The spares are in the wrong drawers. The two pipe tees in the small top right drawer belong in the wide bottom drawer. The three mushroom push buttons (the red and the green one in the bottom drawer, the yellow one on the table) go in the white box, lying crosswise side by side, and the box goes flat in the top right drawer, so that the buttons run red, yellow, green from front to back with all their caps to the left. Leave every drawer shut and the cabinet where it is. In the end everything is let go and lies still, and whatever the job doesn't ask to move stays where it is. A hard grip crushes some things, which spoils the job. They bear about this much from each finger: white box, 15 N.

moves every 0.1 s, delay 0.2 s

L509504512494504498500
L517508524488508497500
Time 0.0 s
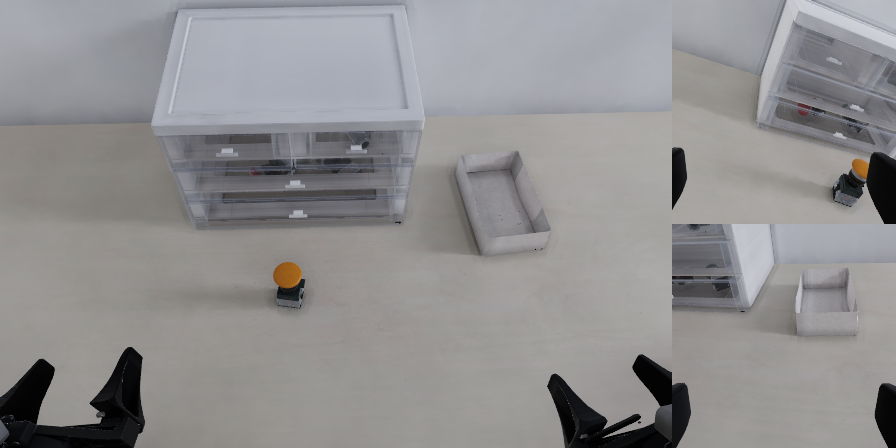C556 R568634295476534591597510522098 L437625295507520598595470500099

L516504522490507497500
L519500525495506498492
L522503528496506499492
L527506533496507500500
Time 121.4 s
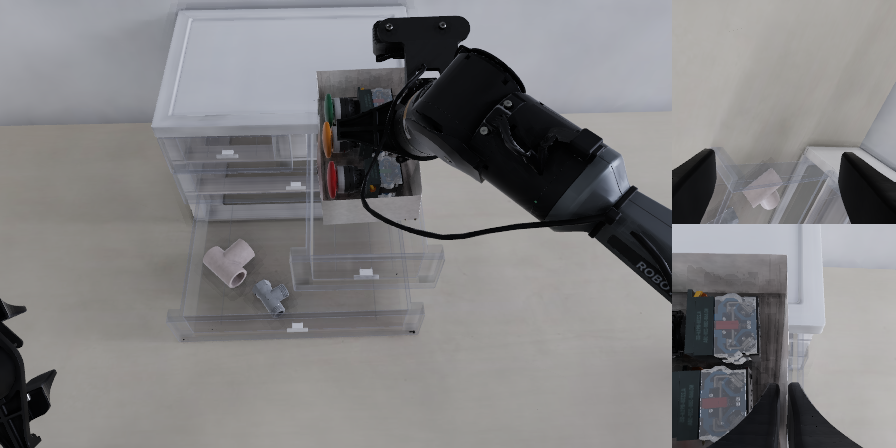C556 R519602351499575566600498504003 L419628301490579560462441571067

R502500502
R502500502
R501501502
hold
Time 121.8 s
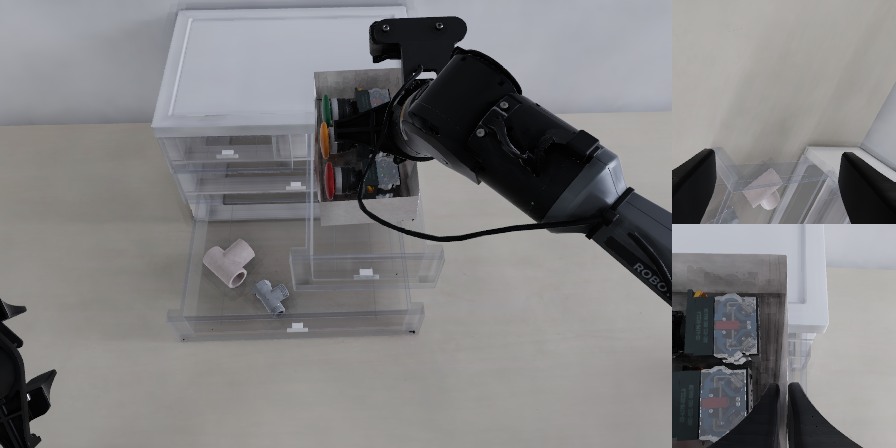C556 R519602351499575567600497505003 L419628301490579560462441571067

hold
hold
hold
hold
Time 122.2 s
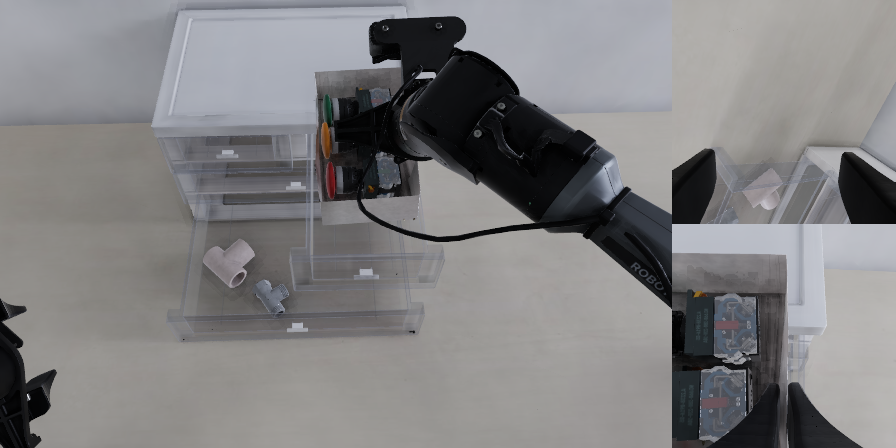C556 R519602351500574567600496504003 L419628301490579560462441571067

R500507500502500500500
R500515499505500500500
R500521499507499500500
R500520498509499501500
R498511491506498502500
R498503483502499503500
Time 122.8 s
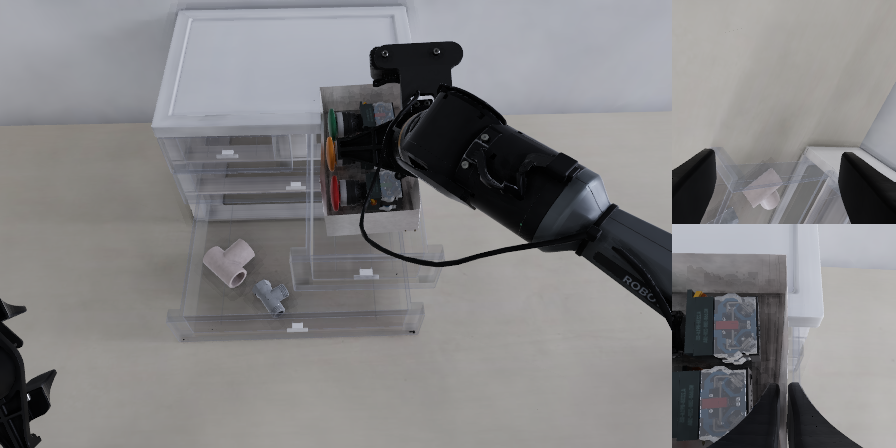C556 R520609352502572569600494503003 L419628301490579560462441571067

R498504486495499502500
R499509493490499501500
R500515498486499501500
R501519502483500500500
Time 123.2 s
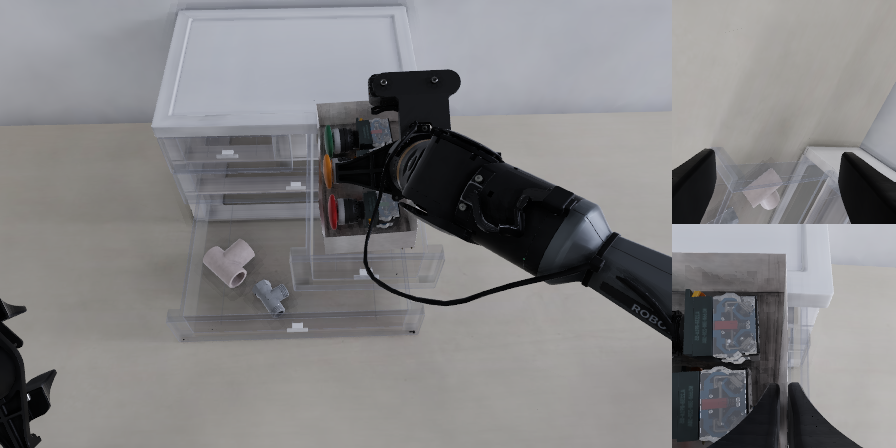C556 R519612348500571570600496504003 L419628301490579560462441571067

R501521502488500497500
R499520500493500495500
R499516499497500495500
R499510499498500496500
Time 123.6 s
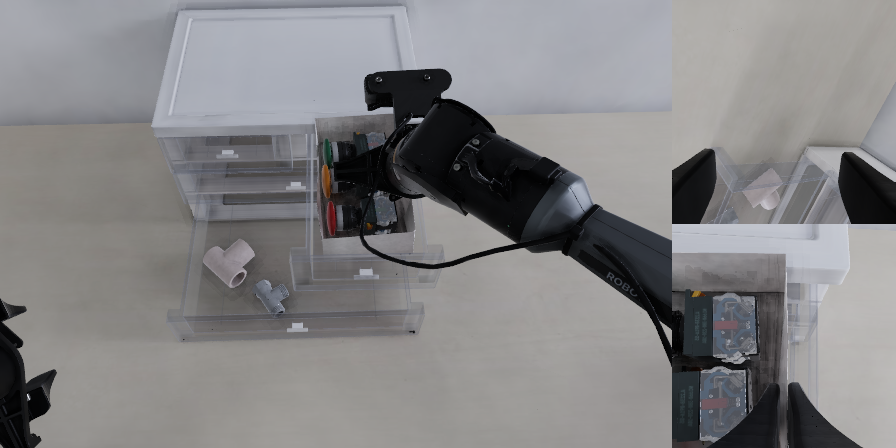C556 R519618349501580560600495505003 L419628301490579560462441571067

R499508499499500497500
R498507499499500497500
R498508499500500497500
R498509499500500496500
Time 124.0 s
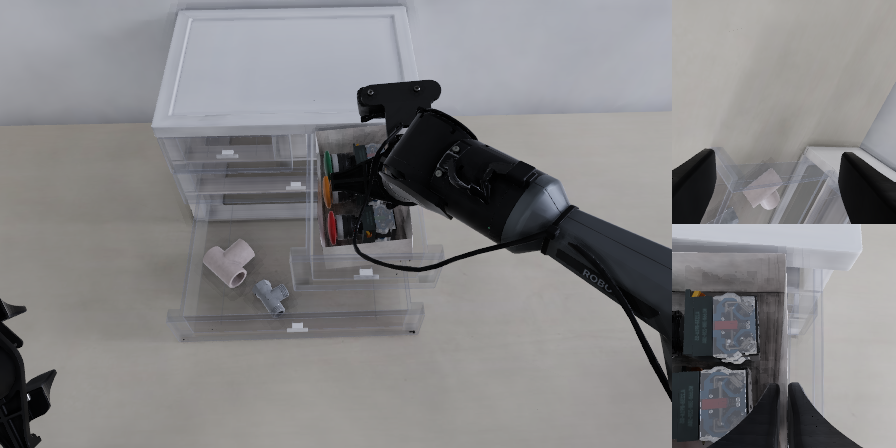C556 R519621349504581558600492505003 L419628301490579560462441571067

R499509499500501496500
R500507498
R500505498
R500503498
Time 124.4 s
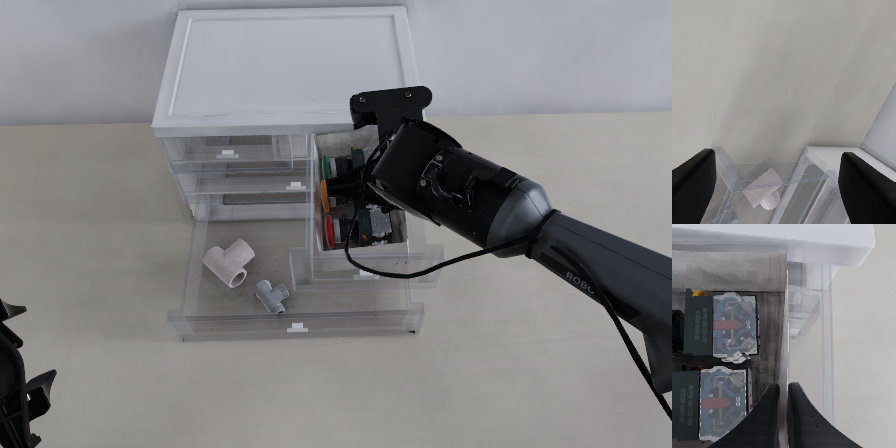C556 R518624349507581559599488504003 L419628301490579560462441571067

R500503498
R500503497
R500503497
R500503498
R500502498
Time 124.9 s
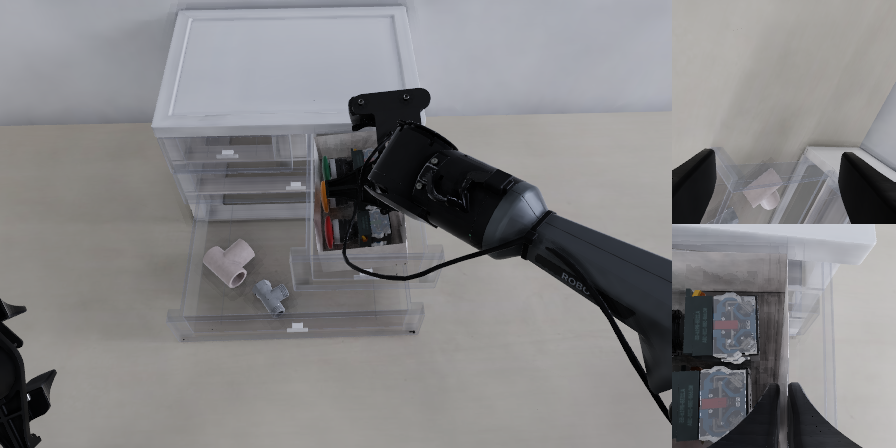C556 R518624349508580559599488504003 L419628301490579560462441571067

R500502499
hold
hold
hold
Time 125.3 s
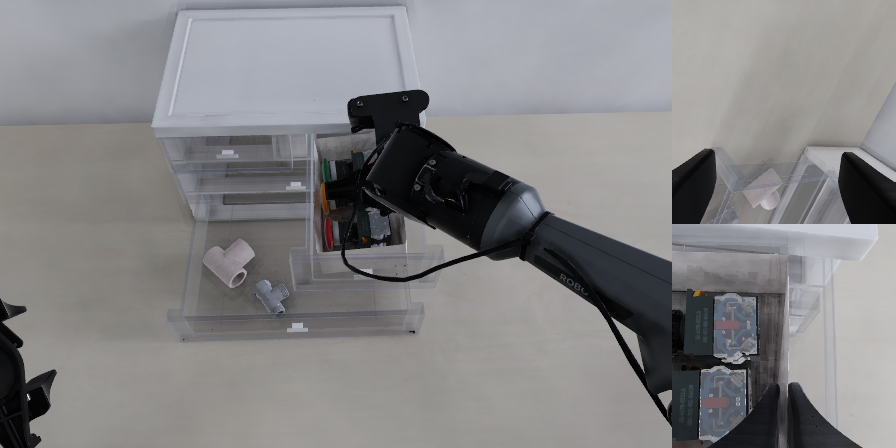C556 R518624349508581558599487504003 L419628301490579560462441571067

hold
hold
R500500500500499500508
R500500500500499500508
R500500500500500500505
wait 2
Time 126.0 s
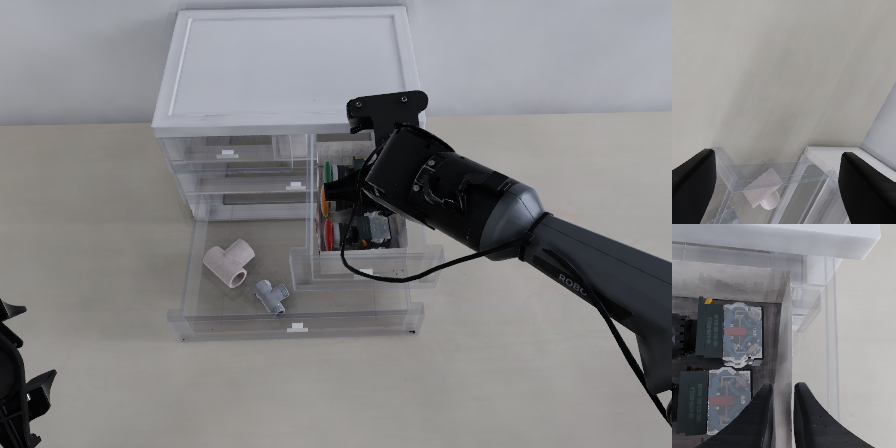C556 R518624349508581558599487504010 L419628301490579560462441571067

hold
R500492500
R499484500
R499472500501498502500
R500464498503496504500
R500473497502496504500
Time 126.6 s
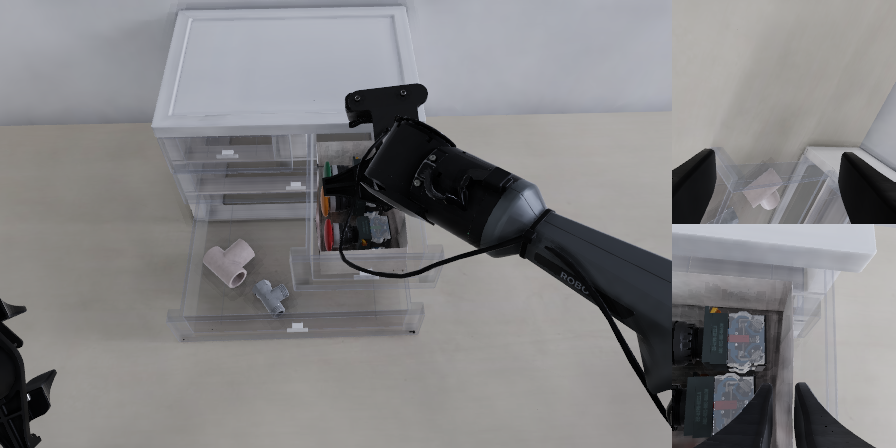C556 R517621350507580559599487505010 L419628301490579560462441571067

R501483498501498503500
R502492499
R503497500
R503497500
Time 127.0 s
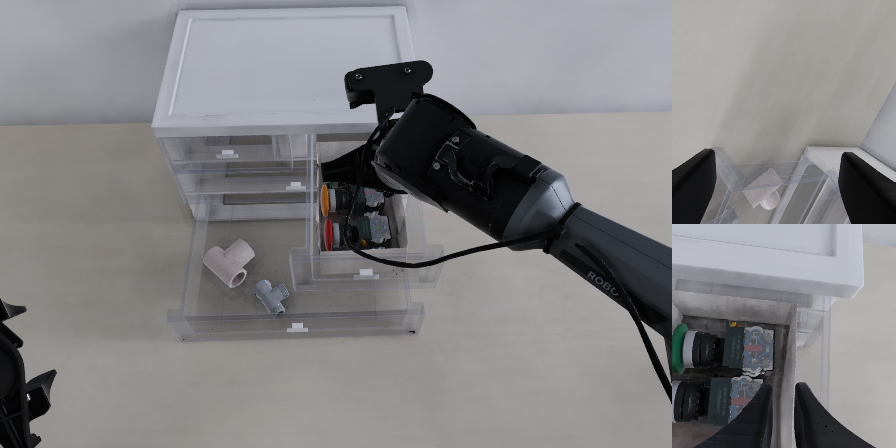C556 R516614349502579561599490509010 L419628301490579560462441571067

R503497500
R503497500
R502497500
R501498499
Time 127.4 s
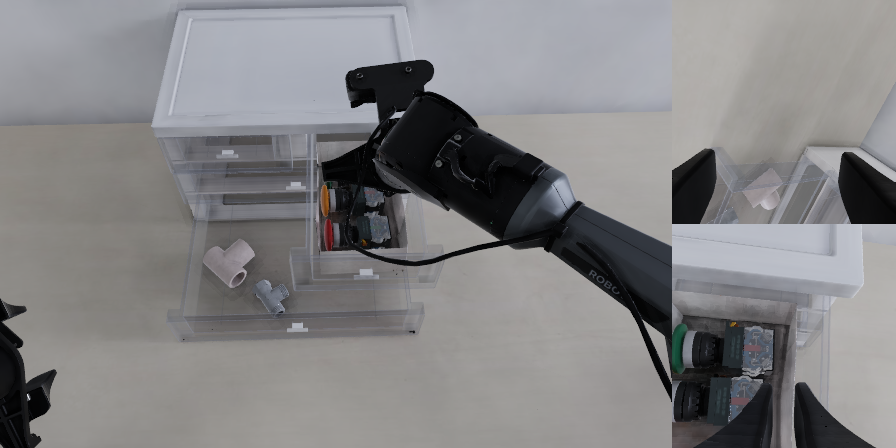C556 R516614349502579561599490509010 L419628301490579560462441571067

hold
hold
hold
hold
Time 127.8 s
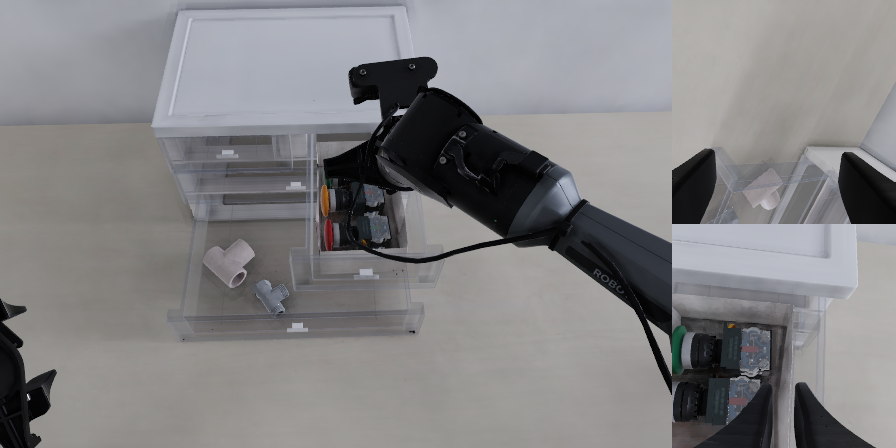C556 R517613349502579561599491509010 L419628301490579560462441571067

R499496486501496500500
R498492472503492501500
R496489461504488502500
R493493457505486503500
R494497457505485503500
R495501457505484503500
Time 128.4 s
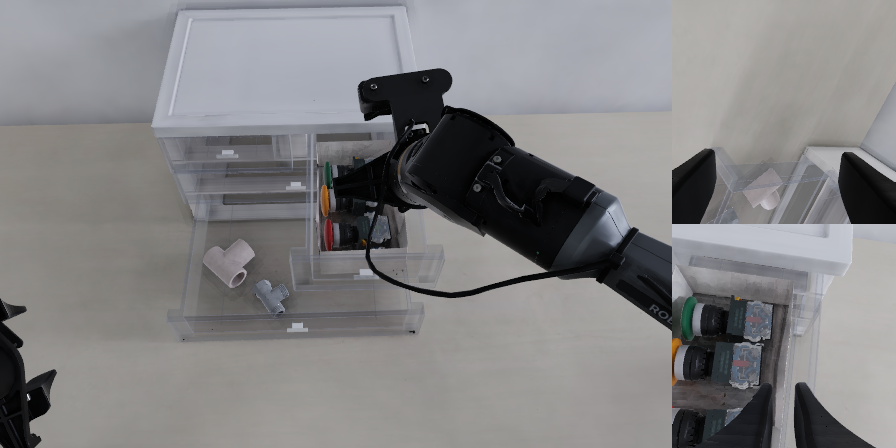C556 R518610340497578562599492515010 L419628301490579560462441571067

R495502470503488502500
R495508471503488502500
R494514468503486502500
R495519462503484503500
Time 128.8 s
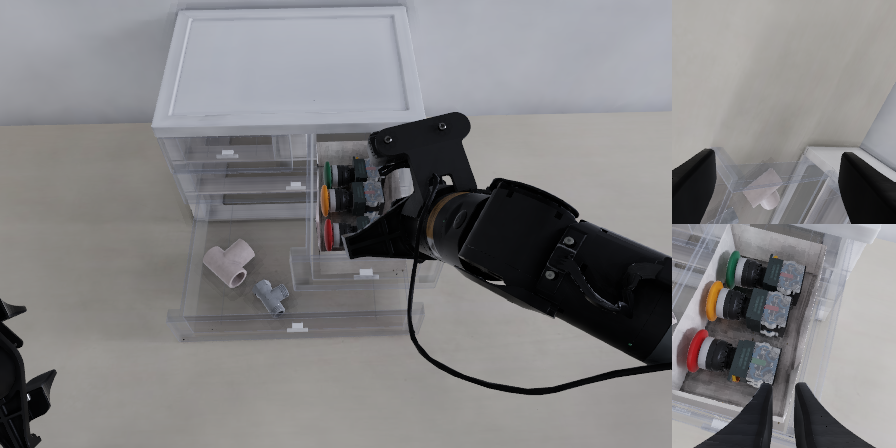C556 R518609327485576564596495529010 L419628301490579560462441571067

R494527467502484502500
R494534474501485502500
R493539478500486501500
R494528486500490501500
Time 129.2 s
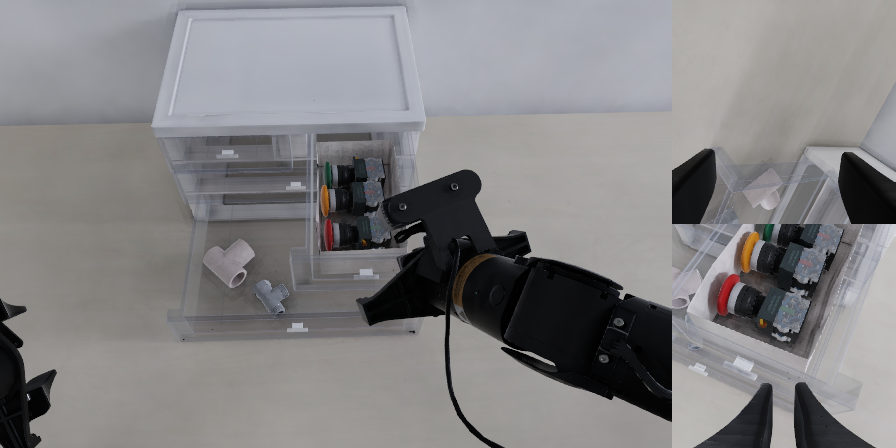C556 R518614317475574562591496541010 L419628301490579560462441571067

R494525503500495500500
R494525518499498500500
R495522518
R497518524499501499500
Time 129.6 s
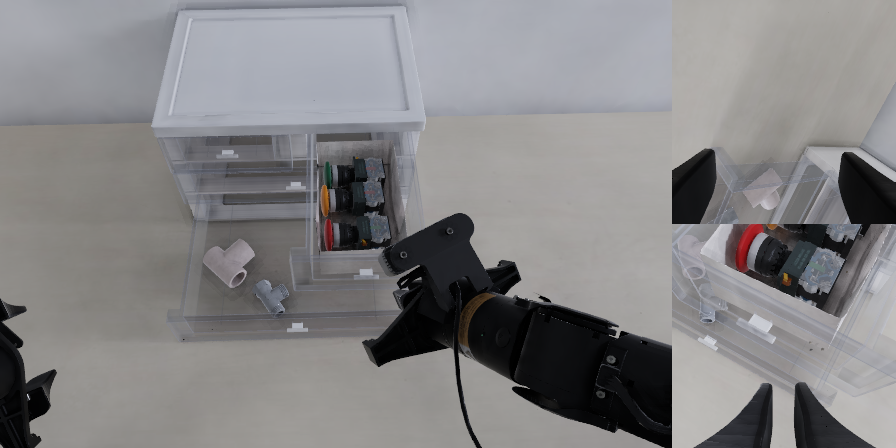C556 R517624313468574559586498550010 L419628301490579560462441571067

R497511530499502499500
R496507539
R494503544499501501500
R495503544
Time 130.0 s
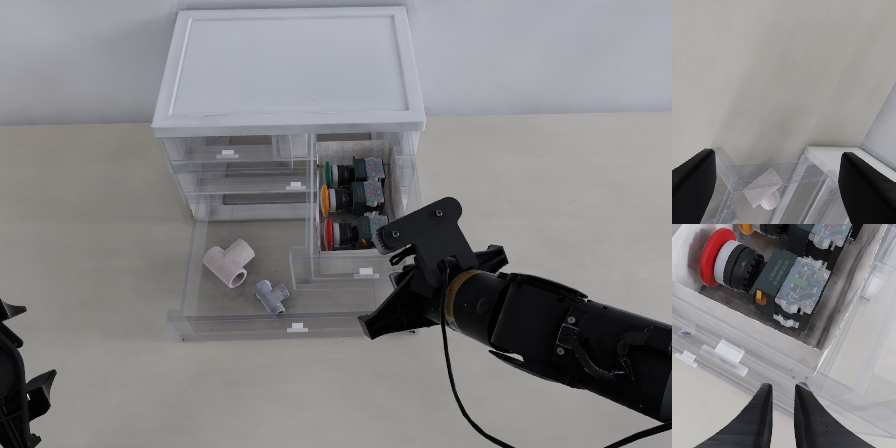C556 R517629320470575559587497549010 L419628301490579560462441571067

R495503544501500502500
R495502545
R495502546502500502500
R495502547503499502500
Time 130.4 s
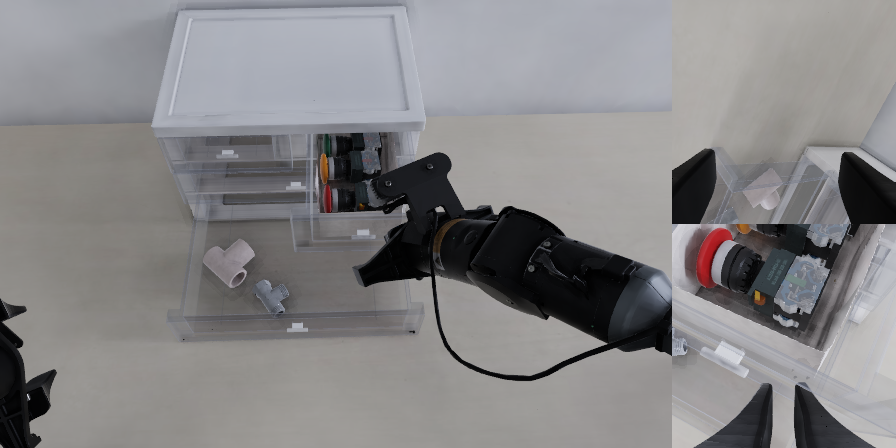C556 R517629333471576558588498547010 L419628301490579560462441571067

R495502548504499503500
R495502545505498503500
R495502534504499502500
R496502529504499502500
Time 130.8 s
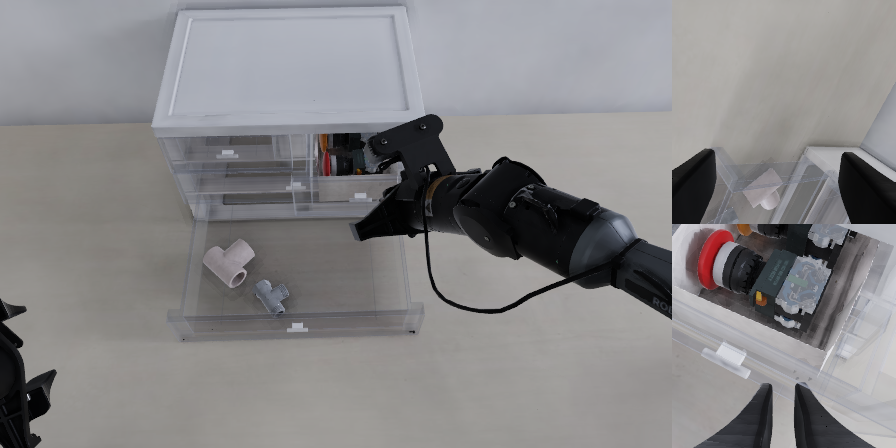C556 R516629348470575559589499546010 L419628301490579560462441571067

R496502526504499502500
R496501525504498501500
R496501523504499502500
R497502520504499502500
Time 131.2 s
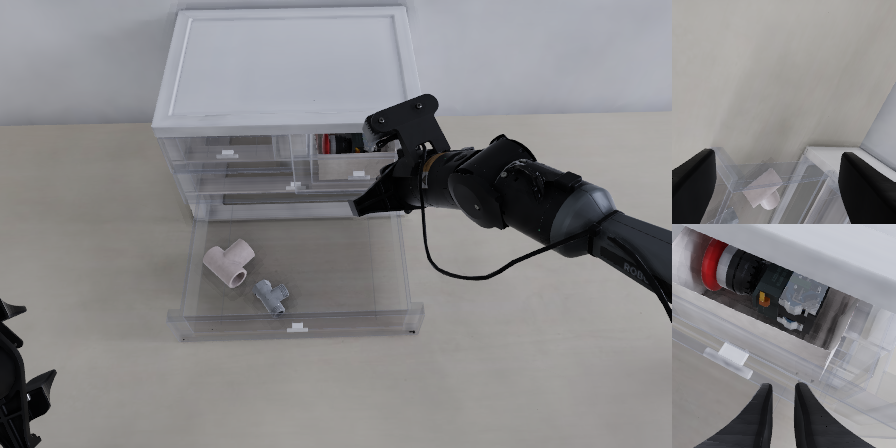C556 R515630356469573561588498547010 L419628301490579560462441571067

R497501518503499502500
R497501516503499501500
R497501515503500501500
R498502515503500501500
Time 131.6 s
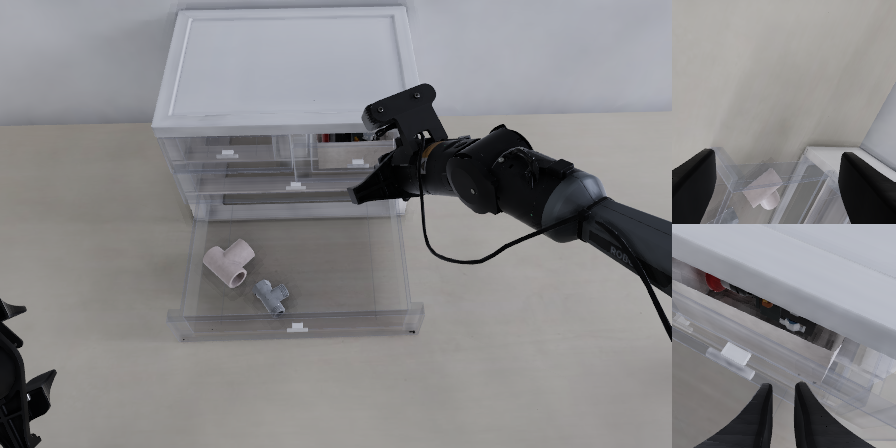C556 R515630361467571562587498548010 L419628301490579560462441571067

R498502514
R498502512
R499502509
R499502507
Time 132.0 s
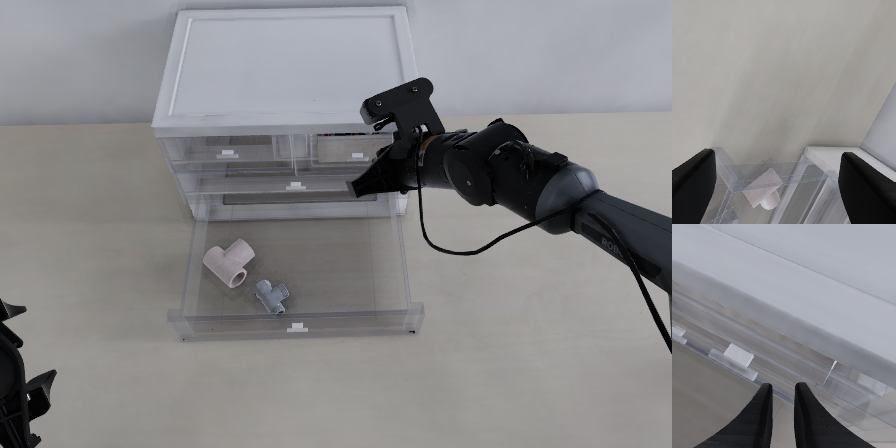C556 R515630364467571563587498549010 L419628301490579560462441571067

R499502507
R499502507
R499502507
R499501505
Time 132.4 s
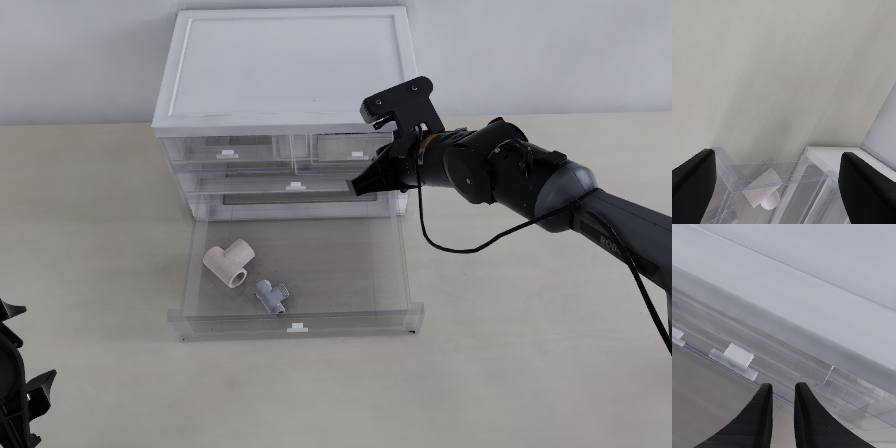C556 R515630365467570563587497549010 L419628301490579560462441571067

R499501503
hold
hold
hold
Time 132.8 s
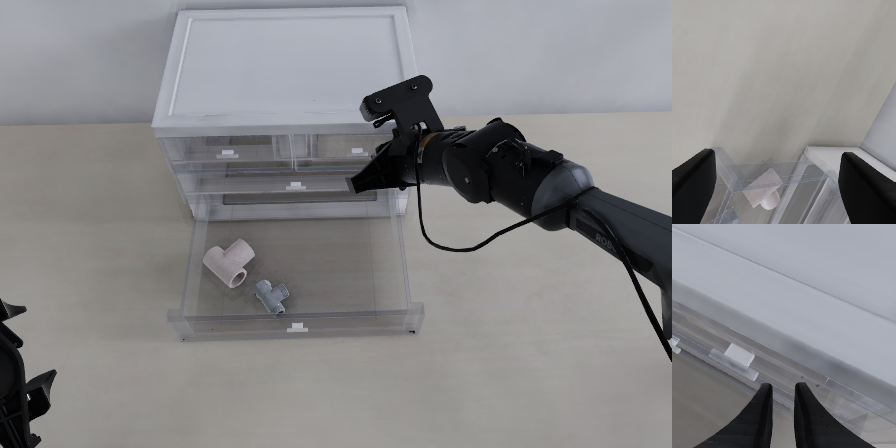C556 R514630366466569564587498549010 L419628301490579560462441571067

hold
R498502485
R496504470499501500500
R495506457499502500500
R491507452499500499500
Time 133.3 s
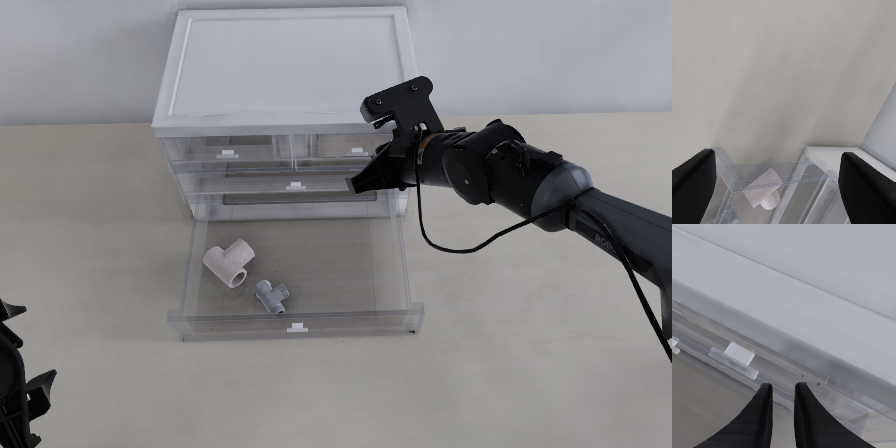C556 R514630366466569564587498548010 L419628301490579560462441571067

R489508452499498499500
R489510453498497498500
R492507466499498498500
R493508466499497499500
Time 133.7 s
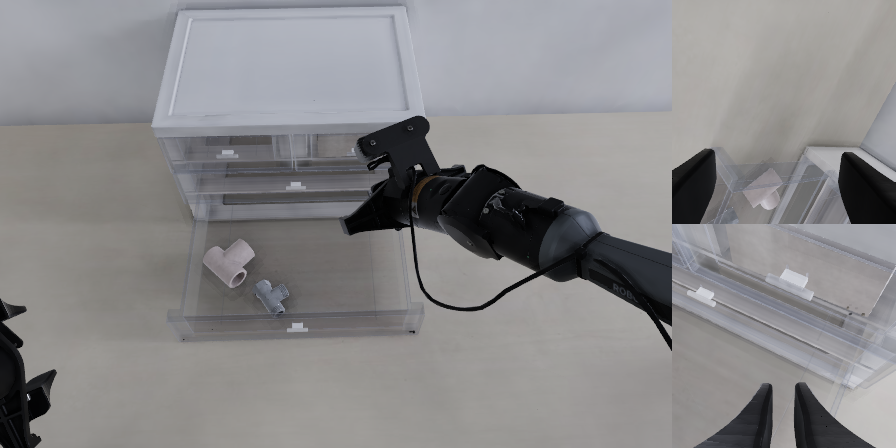C556 R512634351468570563588498548010 L419628301490579560462441571067

R491510462498496499500
R491513456498495498500
R493510466498496498500
R493511467499495498500
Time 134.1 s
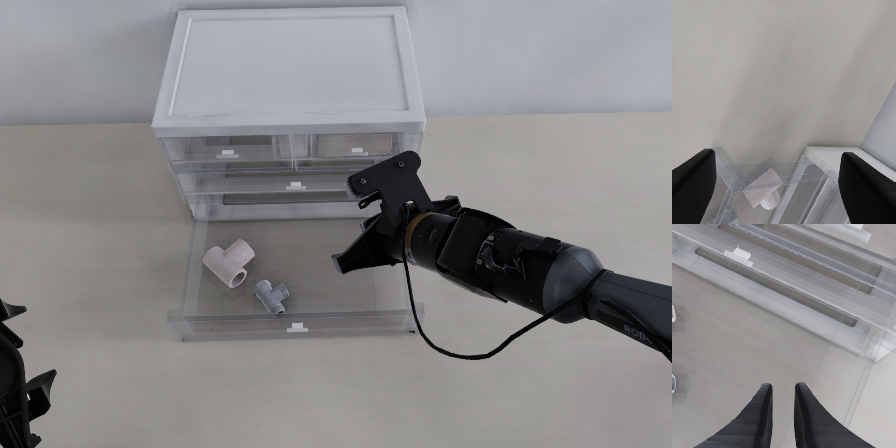C556 R510637341466572561586498550010 L419628301490579560462441571067

R492513465499494498500
R491517459498493498500
R493512467498495498500
R493515469498495498500
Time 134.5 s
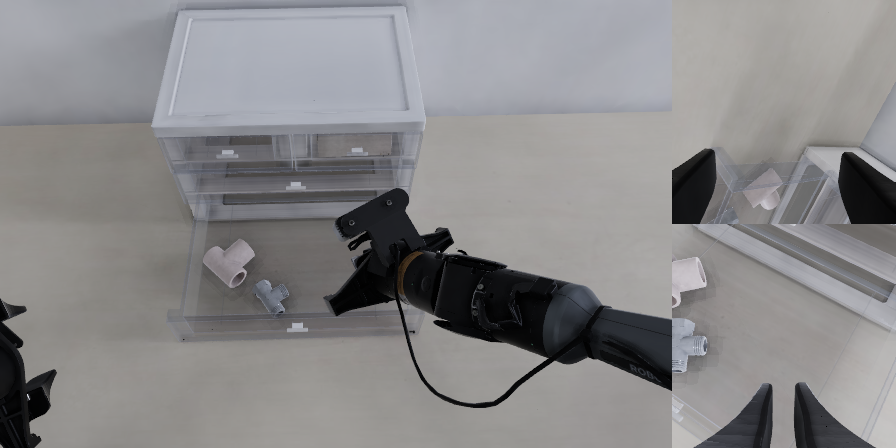C556 R507641330464573558583497555010 L419628301490579560462441571067

R492519468498494497500
R491524464497494497500
R493519472497495497500
R494527477496497496500
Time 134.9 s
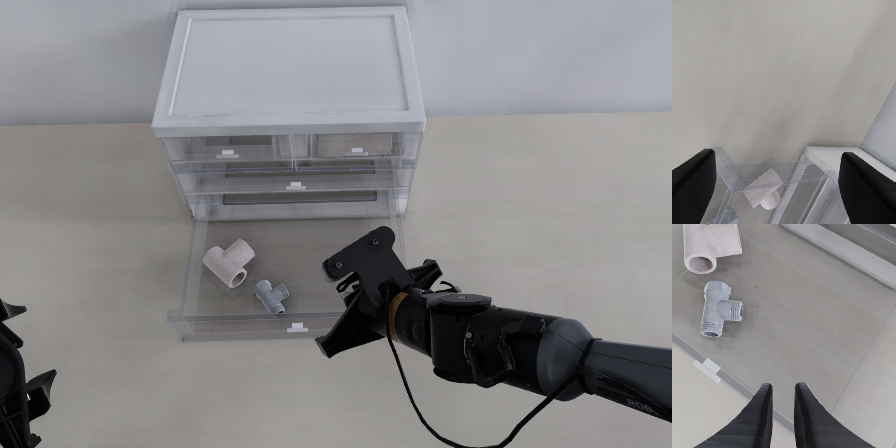C556 R504645322462575554580497560010 L419628301490579560462441571067

R494535480496497494500
R493543479495498494500
R496533484496498495500
R498527502497502496500
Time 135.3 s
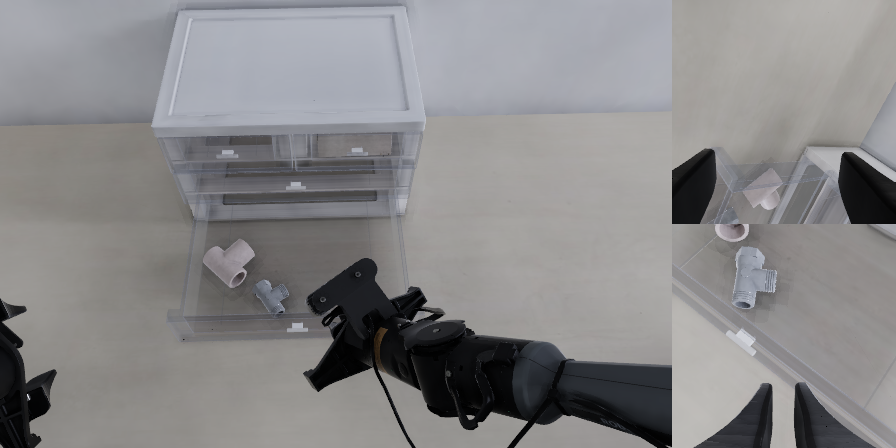C556 R499653314461578549577498564010 L419628301490579560462441571067

R499524519498505496500
R500517521499505497500
R502508528501507498500
R503502532503509499500
